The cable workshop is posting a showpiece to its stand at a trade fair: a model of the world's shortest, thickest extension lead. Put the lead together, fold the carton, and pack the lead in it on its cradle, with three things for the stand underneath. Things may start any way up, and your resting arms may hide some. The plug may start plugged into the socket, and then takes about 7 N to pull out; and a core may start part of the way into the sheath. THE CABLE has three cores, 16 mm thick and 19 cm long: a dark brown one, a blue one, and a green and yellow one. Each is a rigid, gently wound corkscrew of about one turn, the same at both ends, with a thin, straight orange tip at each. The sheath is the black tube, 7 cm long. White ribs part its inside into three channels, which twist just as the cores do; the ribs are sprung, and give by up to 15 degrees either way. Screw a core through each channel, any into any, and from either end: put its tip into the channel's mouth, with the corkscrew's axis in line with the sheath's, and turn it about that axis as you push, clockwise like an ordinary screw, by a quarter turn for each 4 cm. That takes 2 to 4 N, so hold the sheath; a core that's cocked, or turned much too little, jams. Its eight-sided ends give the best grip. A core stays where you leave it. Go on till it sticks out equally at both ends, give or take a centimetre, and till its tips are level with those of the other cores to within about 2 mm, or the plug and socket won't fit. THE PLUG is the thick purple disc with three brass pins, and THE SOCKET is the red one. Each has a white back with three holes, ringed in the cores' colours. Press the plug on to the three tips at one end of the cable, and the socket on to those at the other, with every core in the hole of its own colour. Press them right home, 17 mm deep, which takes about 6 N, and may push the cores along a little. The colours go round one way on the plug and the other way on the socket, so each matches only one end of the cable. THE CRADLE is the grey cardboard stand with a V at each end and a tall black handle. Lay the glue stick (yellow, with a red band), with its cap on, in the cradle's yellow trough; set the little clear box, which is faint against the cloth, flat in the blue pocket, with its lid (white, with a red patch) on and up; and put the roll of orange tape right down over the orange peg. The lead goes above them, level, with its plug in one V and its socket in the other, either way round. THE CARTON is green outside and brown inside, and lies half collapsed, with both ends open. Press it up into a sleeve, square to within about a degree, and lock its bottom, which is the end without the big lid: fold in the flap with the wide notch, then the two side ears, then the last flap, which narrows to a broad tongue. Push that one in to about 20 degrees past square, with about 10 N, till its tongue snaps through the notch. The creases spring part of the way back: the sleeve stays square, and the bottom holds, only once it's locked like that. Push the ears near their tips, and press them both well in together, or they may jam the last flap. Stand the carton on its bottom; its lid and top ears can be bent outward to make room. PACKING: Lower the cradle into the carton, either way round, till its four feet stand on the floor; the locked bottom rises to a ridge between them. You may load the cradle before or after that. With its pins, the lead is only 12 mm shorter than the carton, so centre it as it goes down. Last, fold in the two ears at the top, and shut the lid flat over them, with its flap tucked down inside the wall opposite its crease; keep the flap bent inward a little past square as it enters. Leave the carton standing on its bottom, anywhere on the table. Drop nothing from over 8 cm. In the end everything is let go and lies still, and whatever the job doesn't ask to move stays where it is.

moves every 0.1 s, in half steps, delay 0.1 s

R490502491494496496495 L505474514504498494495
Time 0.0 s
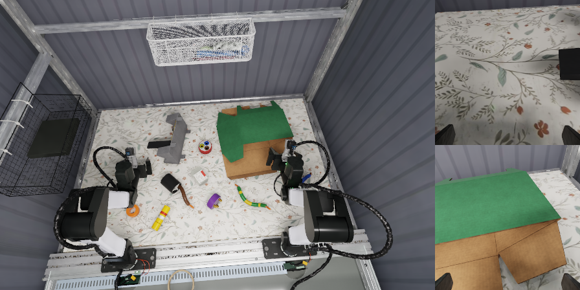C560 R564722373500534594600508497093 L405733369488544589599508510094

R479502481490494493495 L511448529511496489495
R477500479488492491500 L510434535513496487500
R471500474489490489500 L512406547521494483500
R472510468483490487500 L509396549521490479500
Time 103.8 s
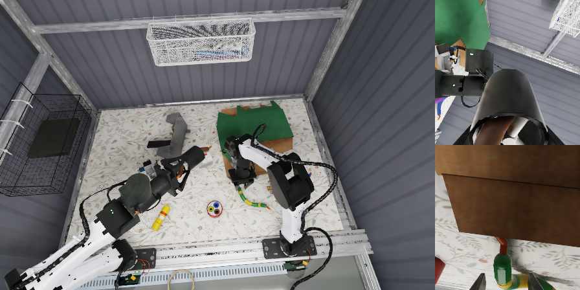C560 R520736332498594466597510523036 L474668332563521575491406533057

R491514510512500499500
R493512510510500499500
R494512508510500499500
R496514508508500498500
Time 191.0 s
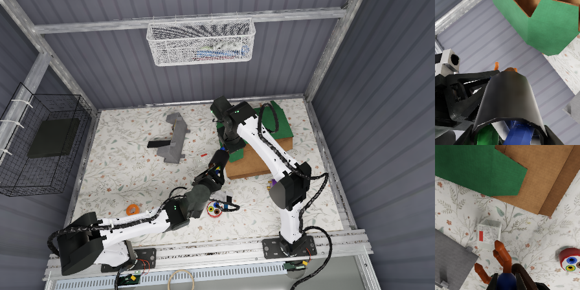C560 R506694361493599514548516414016 L496691341538523590438578507057

R502500504502502500512 L494494500502498498490
R496498532512512507500 L484478507501488482490
R490484542515518515500 L477470511501482474490
R486472541515520519500 L477468511501482472490
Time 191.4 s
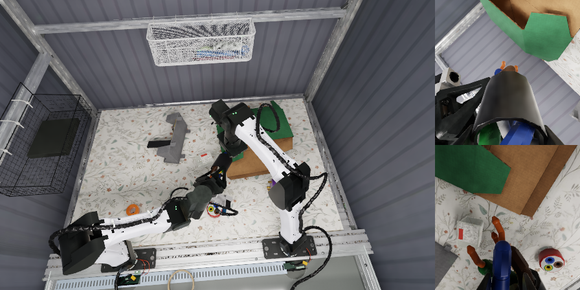C560 R507695356498600508557507418027 L498694339542527586431572511057

R486468539515522519500 L477468513501480472490
R482472543514522531500 L475466513501480472490
R480482547516522543500 L475466513501480472490
R479484549515522553500 L475466513501480472490
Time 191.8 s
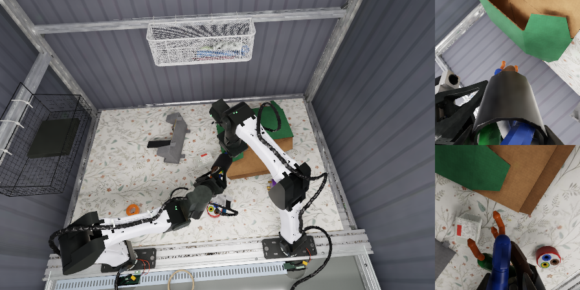C560 R507695354495600505559507419027 L499695339543528586431571511057

R477478553517522561500 L475462515504480470490
R473468559519522565500 L473456517506476468490
R471468561521520565500 L473456519506476466490
R471468563519518567500 L473456519506476466490
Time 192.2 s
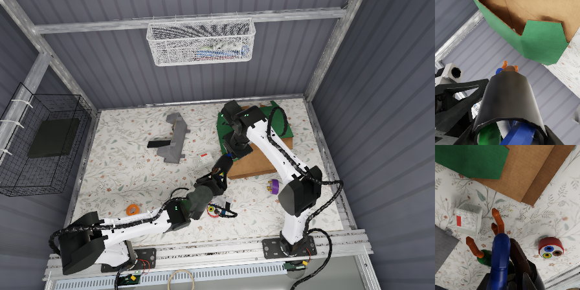C560 R508696353476597502555516418027 L499696338544530585430570512057

R471468565519518567500 L473454519506476466490
R471466565518516569500 L473452519506476466490
R473462565518516569500 L473452519506476464490
R475460565521516565500 L475450519506476464490
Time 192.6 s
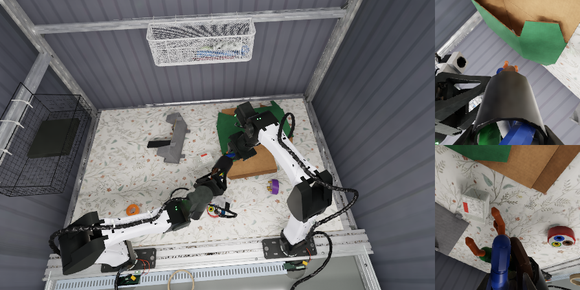C560 R508698353454589500550526417027 L499697338544530585429569512057

R477456563519516559500 L475450519506476464490
R477456561520516547500 L475448519506476464490
R479454561520516539500 L475448519506476464490
R481454559521516529500 L477450519506476462490
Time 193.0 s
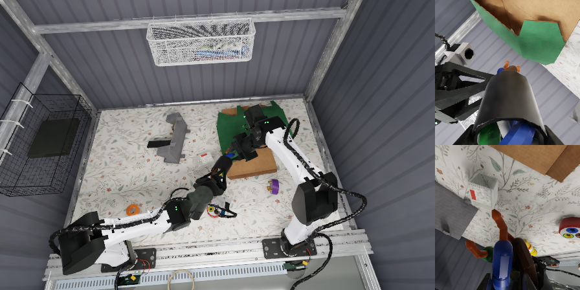C560 R507698354441580500545533417027 L498697339542530585428569511057

R487454555519516525500 L477448517506478462490
R489460554517518521500 L483454517504480464490
R491464554515520517500 L487458517504482466490
R491464554513520517500 L487458517504482466490
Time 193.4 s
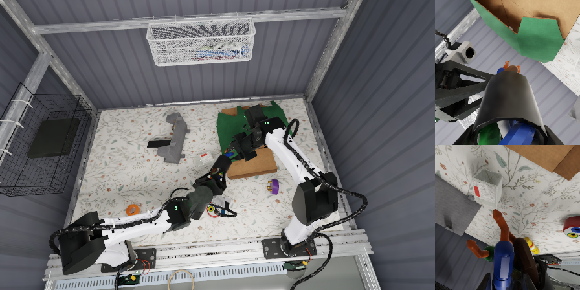C560 R506698354439579500545535418027 L498697339542530586428569511057

R491464554513520517500 L487458517504482466490
R491464554513520517500 L487458517504482466490
R491464554513520517500 L487458517504482466490
R491464554513520517500 L487458515504482468490
R491464552513520517500 L489460515504484468490
R493468550513518515500 L489462513503486472490
R498472546513516513500 L493464512503488474490
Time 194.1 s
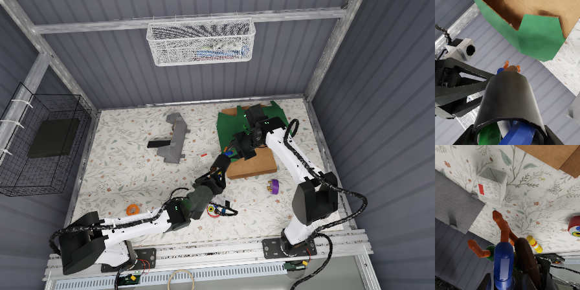C560 R505697356436577501543537417027 L497696340540529587431572508057

R500474542512516509500 L493466510503490476490
R500476540512516509500 L494468508503490478490
R500476540512516507500 L496468508503492478490
R500478540512514507500 L496468508503492478490
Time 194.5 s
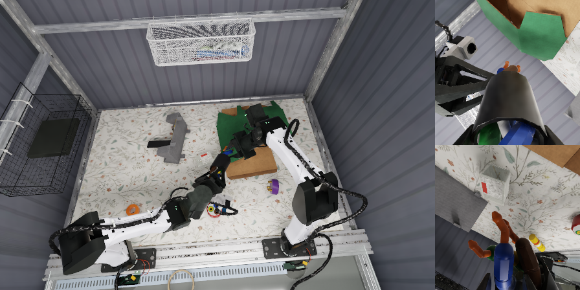C560 R505696356436576502542537417027 L497695340540528587432573508057

R500478540512514507500 L496468508503492478490
R500478540512514507500 L496468508503492478490
R500478540512514507500 L496468508503492478490
R502478538512514507500 L496470506503492480490
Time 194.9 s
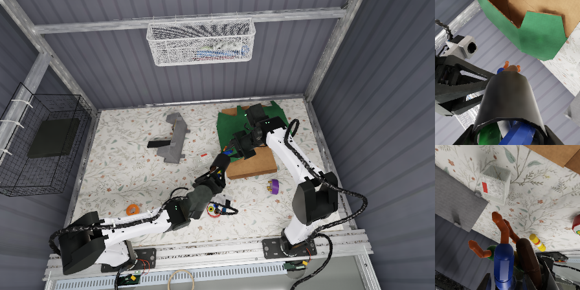C560 R505696356435576502541537417027 L497695340540528587433574507057

R502478538512514507500 L496472506505494484490
R502480536510514505500 L494476506505494488490
R504482534510516505500 L494480504504494492490
R504482532508516502500 L494484504502496494490
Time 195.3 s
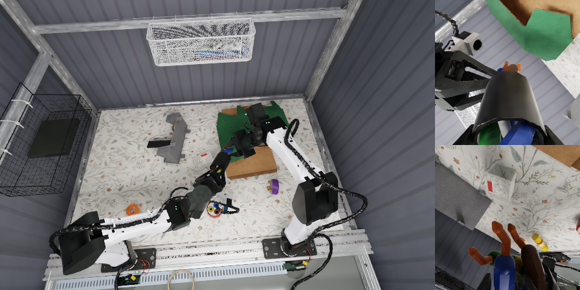C560 R504696357434575503541540418027 L497694340540525588437577507057

R504484532508514502500 L494484504502496496490
R504484530508514502500 L494486504502496496490
R504484530508514502500 L494486504502496496490
R504484530508514502500 L494486504502496496490
R506484530508514502500 L494486504502496496490
R504484530508514502500 L494486504502496496490
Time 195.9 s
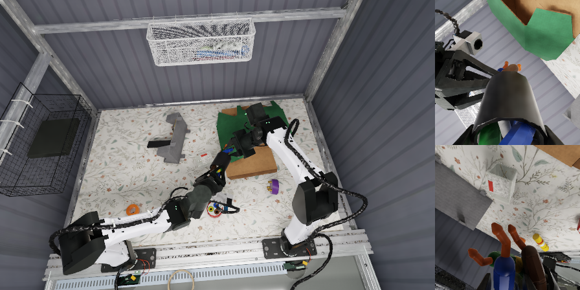C560 R504695357434575504540539417027 L497693340540525588437578507057

R505486528508514502500 L494486504504496496490
R507486528508512502500 L494486502
R507486526508512500500 L494488502
R507488526508512500500 L494490502
